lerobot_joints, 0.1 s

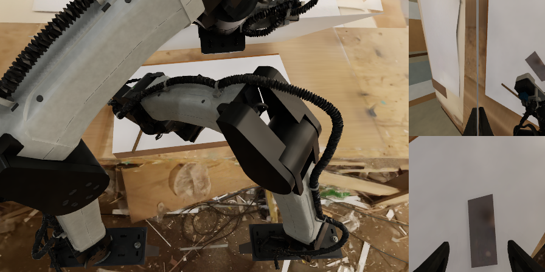R joints 54 120 89 -64 42 100, 308 6 76, 49 -45 -74, -68 -73 -1, 68. L joints -50 109 132 -82 -31 45, 336 -38 338, 68 -1 -73, -73 -7 -68, 3. Camera -26 -1 617, 46 -3 -89, -3 -100 2
{"right_j1.pos": 54.1, "right_j2.pos": 119.9, "right_j3.pos": 88.5, "right_j4.pos": -64.5, "right_j5.pos": 41.8, "right_j6.pos": 99.6, "right_grip.pos": 72, "left_j1.pos": -50.5, "left_j2.pos": 109.3, "left_j3.pos": 132.2, "left_j4.pos": -81.9, "left_j5.pos": -31.5, "left_j6.pos": 44.7, "left_grip.pos": 3}

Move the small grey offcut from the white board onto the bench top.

{"right_j1.pos": 54.1, "right_j2.pos": 119.8, "right_j3.pos": 87.9, "right_j4.pos": -64.7, "right_j5.pos": 42.3, "right_j6.pos": 99.4, "right_grip.pos": 72, "left_j1.pos": -50.5, "left_j2.pos": 109.3, "left_j3.pos": 132.2, "left_j4.pos": -81.9, "left_j5.pos": -31.5, "left_j6.pos": 44.7, "left_grip.pos": 0}
